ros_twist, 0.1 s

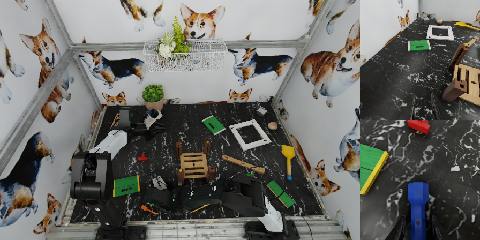R 190 161 17, 61 34 -71, 49 -87 1, 37. L 419 141 184, 38 -82 -42, -91 -42 -1, 22. Camera -130 61 891, 64 -1 -76, -3 -100 -1

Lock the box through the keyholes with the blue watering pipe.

right_twist: {linear: {x: 0.005, y: 0.001, z: -0.001}, angular: {x: 0.00, y: 0.00, z: 0.00}}
right_gripper: {position: 0.035}
left_twist: {linear: {x: 0.000, y: 0.000, z: 0.000}, angular: {x: 0.00, y: 0.00, z: 0.00}}
left_gripper: {position: 0.021}
